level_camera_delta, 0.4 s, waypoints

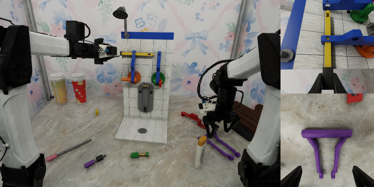R 319 422 586, 0 100 -1, 90 0 43, 88. L -104 143 773, 80 17 58, -4 97 -24, 18. Camera 484, 0 40 92, 100 -1 0

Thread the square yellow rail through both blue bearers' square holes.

R500500500500500500501 L512500504500497500485
